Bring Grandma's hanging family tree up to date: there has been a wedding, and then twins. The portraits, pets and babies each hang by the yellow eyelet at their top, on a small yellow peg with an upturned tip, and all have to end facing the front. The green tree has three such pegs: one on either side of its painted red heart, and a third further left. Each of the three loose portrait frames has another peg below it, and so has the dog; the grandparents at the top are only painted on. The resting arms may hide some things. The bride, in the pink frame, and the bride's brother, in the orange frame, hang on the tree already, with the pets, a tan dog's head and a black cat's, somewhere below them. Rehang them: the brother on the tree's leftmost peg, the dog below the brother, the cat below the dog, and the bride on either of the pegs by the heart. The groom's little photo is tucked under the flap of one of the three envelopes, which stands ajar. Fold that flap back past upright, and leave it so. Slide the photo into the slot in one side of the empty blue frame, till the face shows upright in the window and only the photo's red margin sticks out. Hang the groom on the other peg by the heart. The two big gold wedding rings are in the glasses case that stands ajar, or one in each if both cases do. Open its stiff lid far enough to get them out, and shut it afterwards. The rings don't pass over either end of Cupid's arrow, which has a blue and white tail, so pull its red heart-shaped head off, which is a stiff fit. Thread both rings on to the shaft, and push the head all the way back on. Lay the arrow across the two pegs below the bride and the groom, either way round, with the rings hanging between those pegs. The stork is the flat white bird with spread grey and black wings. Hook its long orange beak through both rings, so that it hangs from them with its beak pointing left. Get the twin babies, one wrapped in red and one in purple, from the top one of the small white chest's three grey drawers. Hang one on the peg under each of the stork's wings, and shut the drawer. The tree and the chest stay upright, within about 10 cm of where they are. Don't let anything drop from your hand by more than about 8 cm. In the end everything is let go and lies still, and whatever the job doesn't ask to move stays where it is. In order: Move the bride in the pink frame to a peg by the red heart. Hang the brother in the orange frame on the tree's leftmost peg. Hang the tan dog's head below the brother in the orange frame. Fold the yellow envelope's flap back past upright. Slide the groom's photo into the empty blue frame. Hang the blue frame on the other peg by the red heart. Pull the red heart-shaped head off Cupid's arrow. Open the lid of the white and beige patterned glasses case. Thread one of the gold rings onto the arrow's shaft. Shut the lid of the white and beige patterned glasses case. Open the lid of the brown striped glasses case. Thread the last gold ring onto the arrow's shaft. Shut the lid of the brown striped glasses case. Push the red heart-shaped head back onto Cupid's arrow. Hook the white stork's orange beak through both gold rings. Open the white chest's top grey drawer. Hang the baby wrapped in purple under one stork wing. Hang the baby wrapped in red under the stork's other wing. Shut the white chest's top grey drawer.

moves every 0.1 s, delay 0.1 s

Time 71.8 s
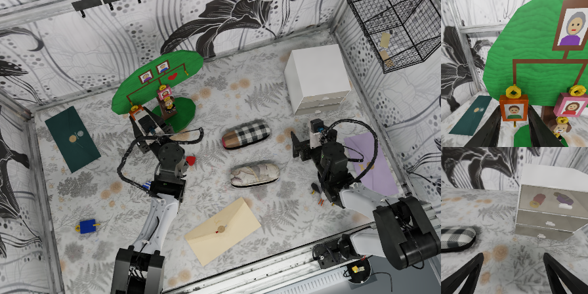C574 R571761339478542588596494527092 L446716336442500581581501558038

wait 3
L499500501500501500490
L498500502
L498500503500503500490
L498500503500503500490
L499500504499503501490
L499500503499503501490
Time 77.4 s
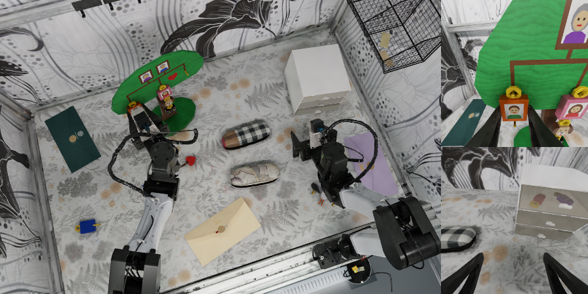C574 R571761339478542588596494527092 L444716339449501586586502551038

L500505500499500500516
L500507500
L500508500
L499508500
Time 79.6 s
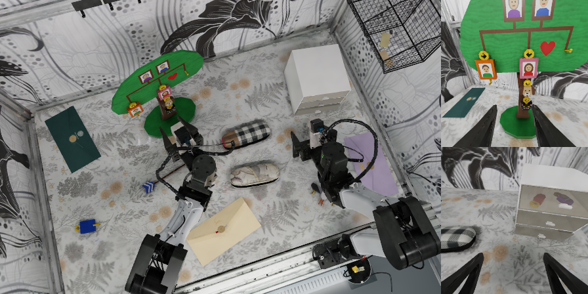C574 R571761339478542588596494527092 L466727332445500584584504555053

L515513511
L507506515
L502502517
L501505515501500500500
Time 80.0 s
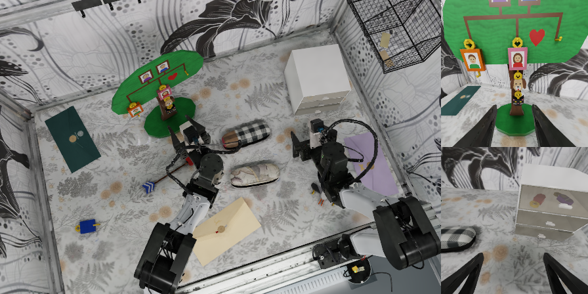C574 R571761339478542588596494527092 L471732336446499584584502554053

L497506513
L496504511
L496502511
L497500510
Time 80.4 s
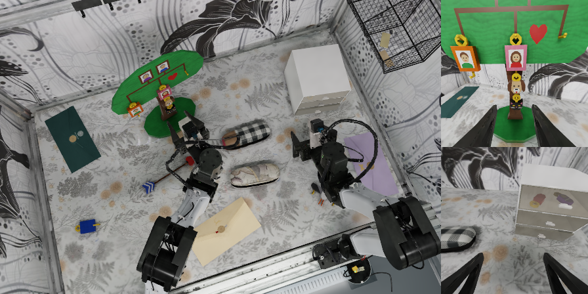C574 R571761339478542588596494527092 L470734339445498584584502555053

L497502510
L498504510
L499505508
L501505505
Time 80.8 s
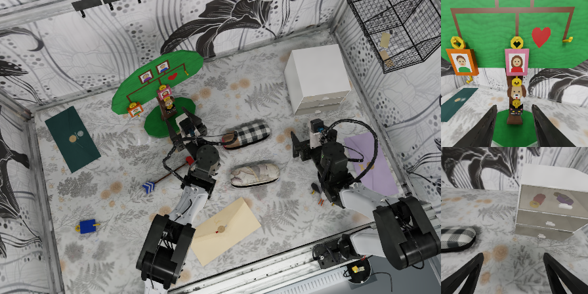C574 R571761339478542588596494527092 L468732342445497584584500555053

L501505503497500501500
L502505503497500501500
L502505503497500501500
L502506503497500501500
L502506502497500501500
L502506502497500501500
L501507502497500501500
L502507502497500501500
L501506502497500501500
L502506502497500501500
L502507502497500501500
L501507502497500501500
L501506502497500501500
L502506502497500501500
L502507502497500501500
L501507502497500501500
L502507502497500501500
L501506502497500501500
L502506502497500501500
L502507502497500501500
L502507502497500501500
L502507502497500501500
L502506502497500501500
L501506502497500501500
L501506502497500501500
L501505502
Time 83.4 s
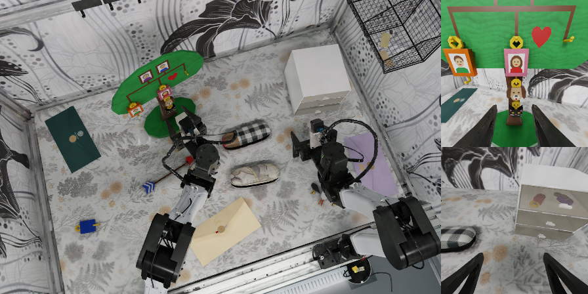C574 R571761339478542588596494527092 L468732342445497584584500555053

L501505502
L501505502
L501505502
L501504502
L501503501
hold
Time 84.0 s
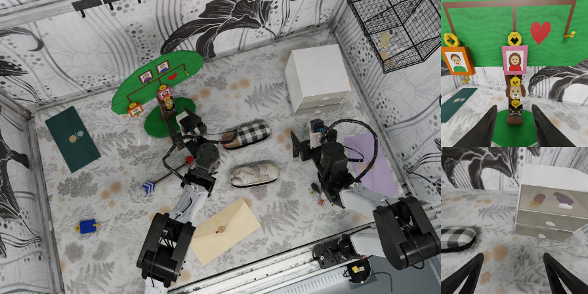C574 R571761339478542588596494527092 L468733343445498584584502555053

hold
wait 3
L497499506
L494499511499501499500
L493499511
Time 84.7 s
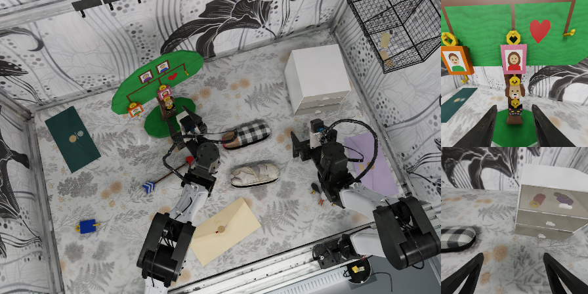C574 R571761339478542588596494527092 L468733344446498584584502554053

L491500511
L493502510
L495502510
L495502509
